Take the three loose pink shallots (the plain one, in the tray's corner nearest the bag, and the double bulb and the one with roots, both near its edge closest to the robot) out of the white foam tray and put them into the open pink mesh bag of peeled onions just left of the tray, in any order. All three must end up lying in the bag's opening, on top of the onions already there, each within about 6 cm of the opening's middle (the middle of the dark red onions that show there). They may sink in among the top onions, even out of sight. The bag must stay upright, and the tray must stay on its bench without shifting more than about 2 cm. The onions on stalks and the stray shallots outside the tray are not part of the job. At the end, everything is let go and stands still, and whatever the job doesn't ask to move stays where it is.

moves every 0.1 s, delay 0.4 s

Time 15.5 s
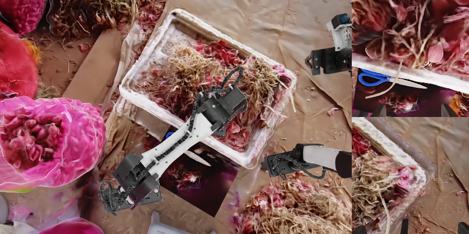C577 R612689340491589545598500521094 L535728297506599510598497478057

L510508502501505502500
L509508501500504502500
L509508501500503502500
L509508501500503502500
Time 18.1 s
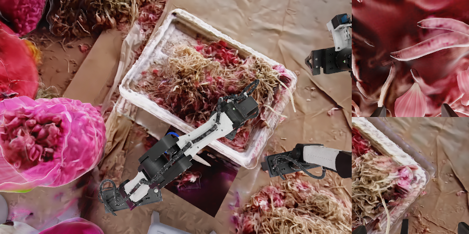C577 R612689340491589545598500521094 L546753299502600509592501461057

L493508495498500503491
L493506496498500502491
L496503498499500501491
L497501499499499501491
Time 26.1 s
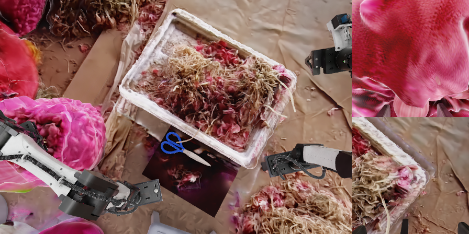C577 R612689340491589545598500521094 L394718281483598510453482587048

L566452511499524516515
L575472513495527514515
L577492515492529510508
L576507514489528508500
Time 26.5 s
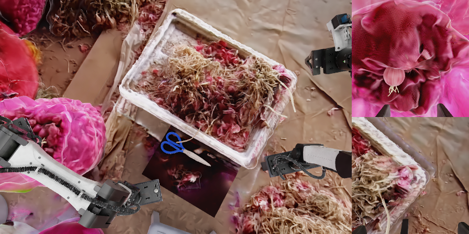C577 R612689340491589545598500521094 L396698283464591523463464585048

L573516512488526507500
L572519510489525507500
L570521503491523507500
L568521499493522507500
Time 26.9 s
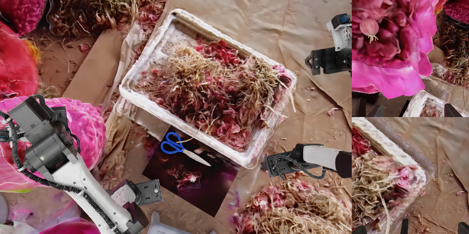C577 R612689340491589545598500521094 L423686291462584539500458591062

L567523493494521507500
L566524491495520507500
L565526489497519508500
L564526489499519509500
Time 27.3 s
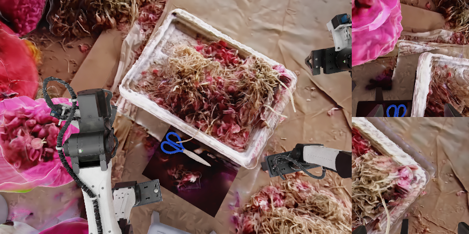C577 R612689340491589545598500521094 L453691296476586545537466586062

L565528491501519509500
L567529496503519509500
L571530501506519509500
L574530503508520509500
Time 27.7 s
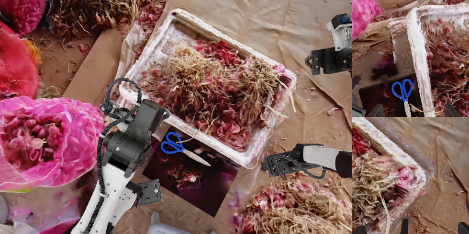C577 R612689340491589545598500521094 L480700293489588546566472570062

L576530505510521509500
L577531506511522509500
L579532507512523510500
L580533507513525511500
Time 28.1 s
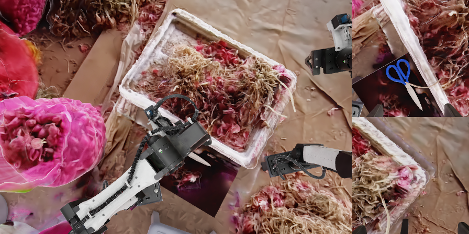C577 R612689340491589545598500521094 L503710288495589546585480548062

L580532508514525512500
L581527509515526511500
L574518511515523508500
L565515510515521508500
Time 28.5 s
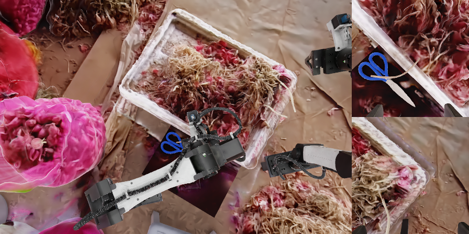C577 R612689340491589545598500521094 L527722286499587550596487524062

L549510509513516507500
L539507508512512506500
L525502507510508504500
L516499506509504503500
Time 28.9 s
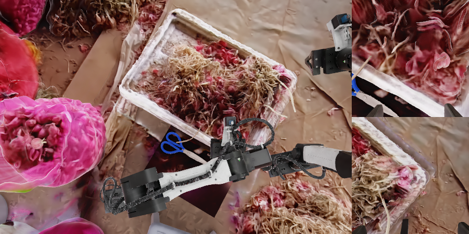C577 R612689340491589545598500521094 L549734286503584555600497499062

L511497504508502502500
L509498503507501502500
L509499503506501502500
L509499503506501503500
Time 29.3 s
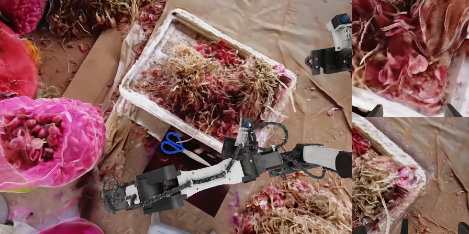C577 R612689340491589545598500521094 L559738288507581559599501487062

L507499502505501502500
L503499502504501502500
hold
hold
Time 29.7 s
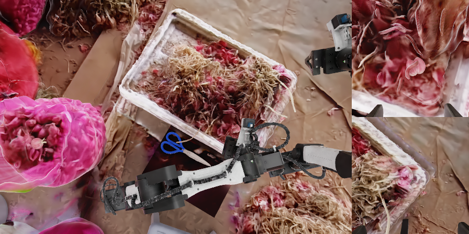C577 R612689340491589545598500521094 L560737288507579560599502486062

hold
hold
hold
L501510505499498499500
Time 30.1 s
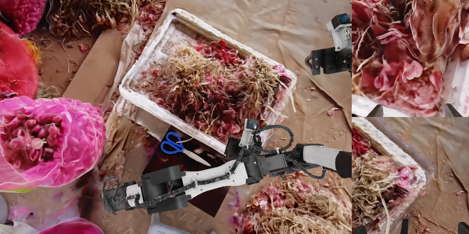C577 R612689340491589545598500521094 L561737289506577564599504485062

L503518510499497499500
L503529517499495498500
L502535522499495498500
L499536525499494499500
L497536523498495500500
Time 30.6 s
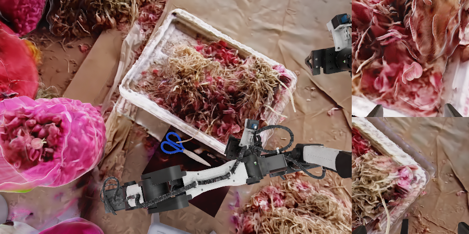C577 R612689340491589545598500521094 L562738289506577564599504485062

L497532518498497501500
L496528515
L494523511
L493520509
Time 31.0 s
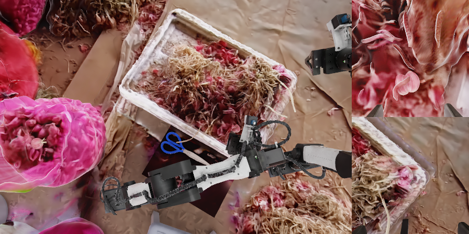C577 R612689340491589545598500521094 L564746295505576565599503489063

L493516506
L493513503498499501500
L492512502497499502495
L491511501497499502495
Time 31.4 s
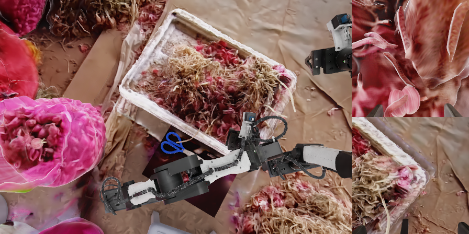C577 R612689340491589545598500521094 L565753299504576565600503491063

L490511501497499502491
L491511501497499502491
L492510500497499502491
L496507499497499501491
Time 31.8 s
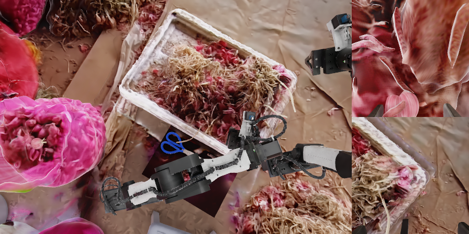C577 R612689340491589545598500521094 L565753300504575566600502491060

L499504498498500500491
L499503498498500499491
L500502497498500500491
L501501497498500499491
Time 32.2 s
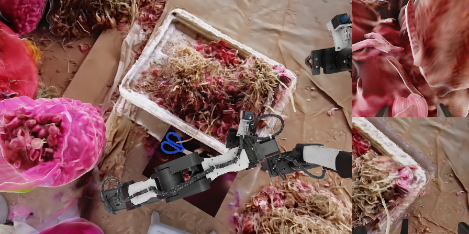C577 R612689340491589545598500521094 L563755301502576565600505492047

L501501497498500499491
L501501497499500499495
L501500497499500500495
L501500498499500500495
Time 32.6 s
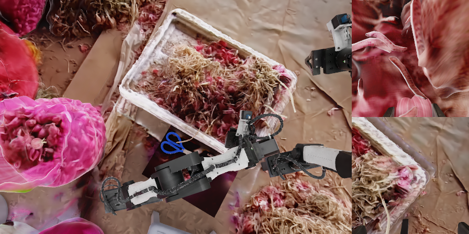C577 R612689340491589545598500521094 L563756301502576565600505492036

L501500498499500500506
hold
hold
hold
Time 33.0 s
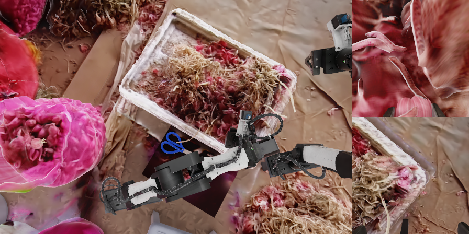C577 R612689340491589545598500521094 L563756301502576565600505492036

L501489493
L500477487
L494455478499498499500
L488434469499497498500
L468416472500491494500
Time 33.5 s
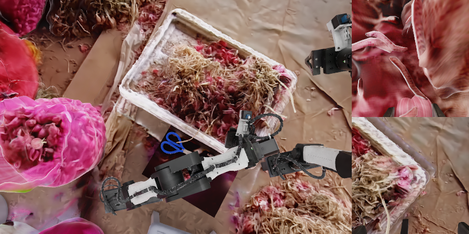C577 R612689340491589545598500521094 L563756301502577564600504492036

L449408481500485490500
L427419492499479490500
L414436497497475492500
L402454502495472494500
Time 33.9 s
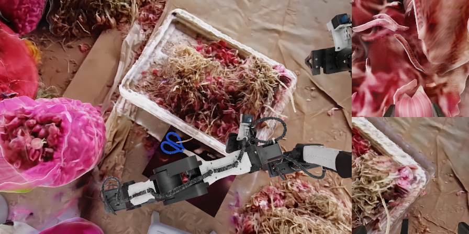C577 R612689340491589545598500521094 L562750294501580560600504494036

L399463505495471495500
L400464505496471495500
L402464505497471495500
L403466505498471496500
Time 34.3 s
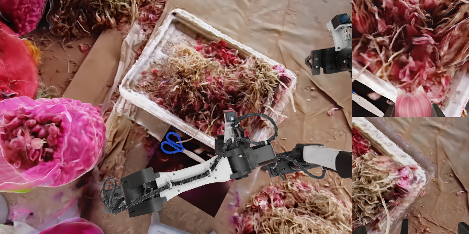C577 R612689340491589545598500521094 L546725290503582557598488512036

L403469505499472497500
L403470504500473499500
L404471504501473500500
L406470503501474501500
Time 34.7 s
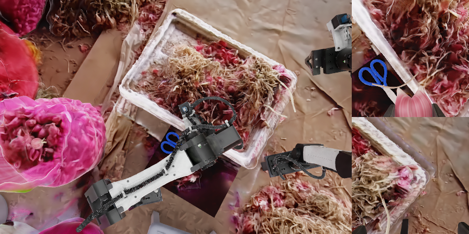C577 R612689340491589545598500521094 L517713293495586551588479543036

L410467504503476501500
L412465502504478501500
L413465500505479502500
L414468496505480502500
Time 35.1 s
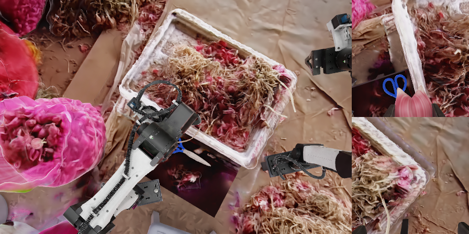C577 R612689340491589545598500521094 L487705297484587546565475572036

L416470494504480502500
L417474493504480501500
L418478493503480500500
L418483491504479499500
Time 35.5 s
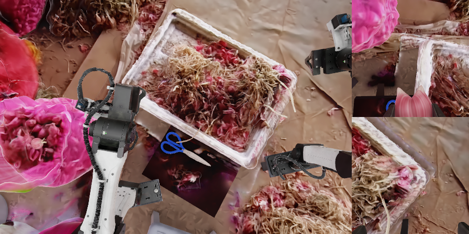C577 R612689340491589545598500521094 L457697300472587540534470589036

L418485491505479498500
L419493492506479496500
L419499494506479495500
L432517497503483492500
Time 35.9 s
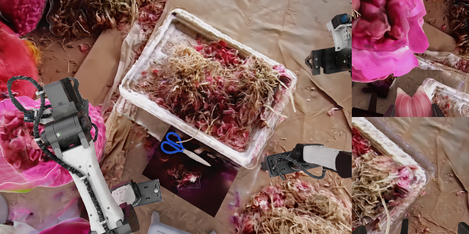C577 R612689340491589545598500521094 L428691297464588531502468595036

L444530500501486491500
L464539502498491491500
L474539502497493492500
L484535501497496495500
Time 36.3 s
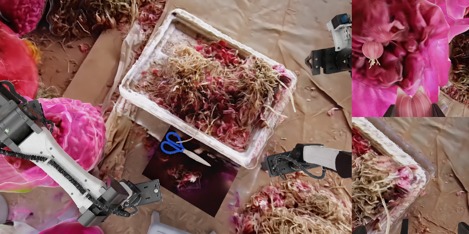C577 R612689340491589545598500521094 L400694292466591522470467590036

L488534499496497495500
L491528498496498497500
L490521498497499499500
L491512497
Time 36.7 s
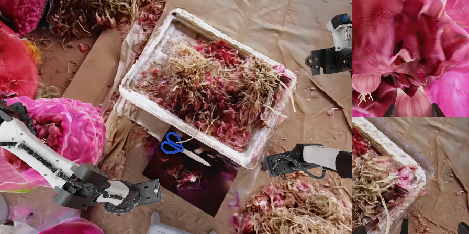C577 R612689340491589545598500521094 L390708293479597516457477587036

L492504497499499503500
L492501497499499504500
L493500496499499504500
L493500496498500504500
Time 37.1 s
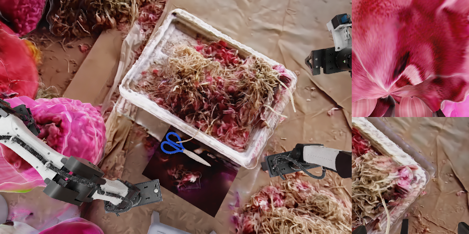C577 R612689340491589545598500521094 L390718293487599512454484587036

L493500496498500504500
L494499496499500503500
L495499496498500503500
L496499496498500503500
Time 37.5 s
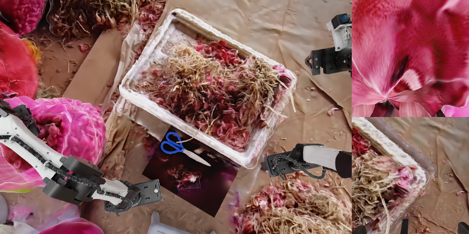C577 R612689340491589545598500521094 L389718293487598512454483587036

L498499497
L499499497
L500497498
L500497499
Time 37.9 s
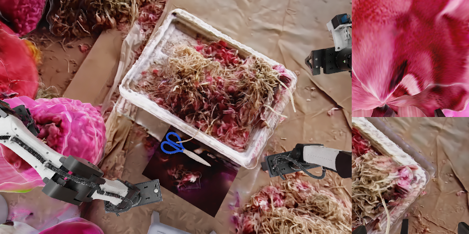C577 R612689340491589545598500521094 L388719293486598512453483587036

L500497499
L500497499
L500497499
L501497500
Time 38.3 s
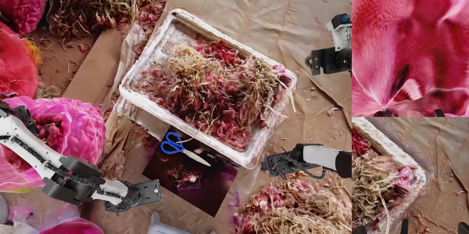C577 R612689340491589545598500521094 L388719292485598511453483587036

L501497500
L501497501
L502497501
L502498501
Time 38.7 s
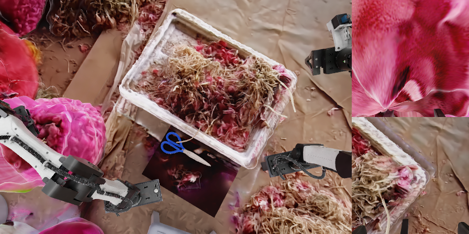C577 R612689340491589545598500521094 L387719292485598510454484587036

L501499501
hold
hold
hold
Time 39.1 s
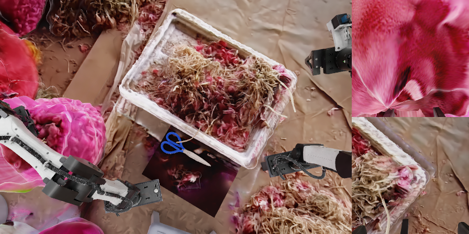C577 R612689340491589545598500521094 L387719292484598510454484587036

L501500501501500499516
L501500501501500499516
L501500501501500499510
hold
hold
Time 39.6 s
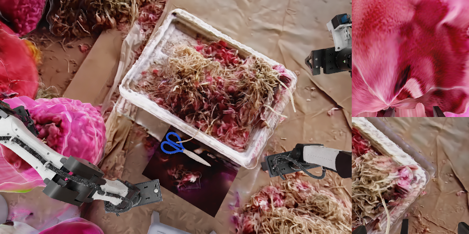C577 R612689340491589545598500521094 L387718292484598510454483587039

hold
L501489501502500502500
L501478500504500504500
L504456496507500509500
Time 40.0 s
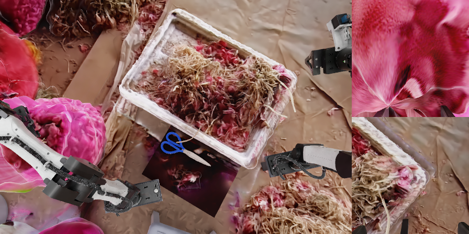C577 R612689340491589545598500521094 L387718292484598510454483587051

L506437492510500514500
L515429482511500517540
L522432472510499516540
L526449467507499513523
L524464468504499509500
L519482475501500505500
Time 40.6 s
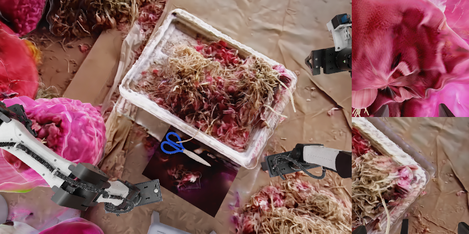C577 R612689340491589545598500521094 L388706292473595518457471586061

L515495480499500502500
L508504488
L503506494498500498500
L500506497
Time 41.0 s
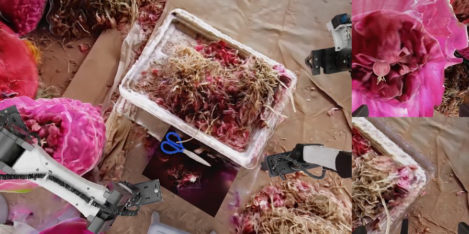C577 R612689340491589545598500521094 L396686282456585528463455581093

L500506498498500498500
L500506498
L500506498
L500506499
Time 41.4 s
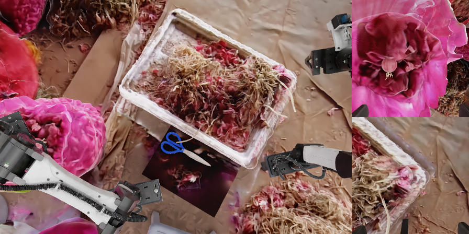C577 R612689340491589545598500521094 L399684279454584528464454581093

L499505499
L499503500
L499502500
L499502500
L499502501
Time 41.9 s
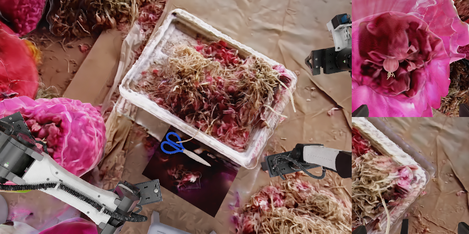C577 R612689340491589545598500521094 L399685278455585527464455581093

L499501501
hold
hold
hold
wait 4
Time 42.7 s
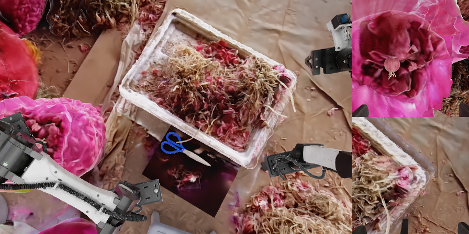C577 R612689340491589545598500521094 L399686278456586526463456582093

hold
hold
hold
hold
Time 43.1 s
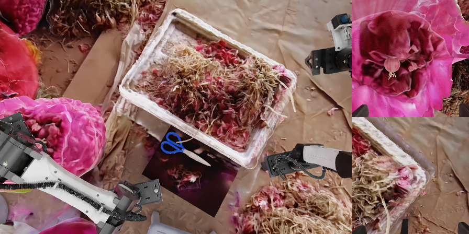C577 R612689340491589545598500521094 L399686278456586526463456582093

hold
hold
hold
hold
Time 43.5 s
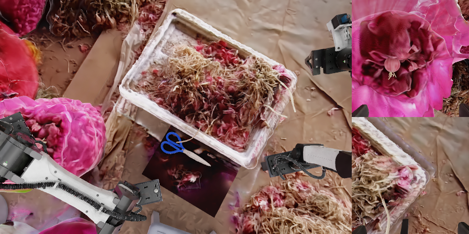C577 R612689340491589545598500521094 L399686278456586526463456582093

hold
hold
hold
hold
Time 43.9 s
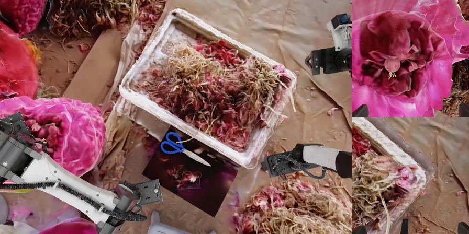C577 R612689340491589545598500521094 L399686278456586526463456582093

done
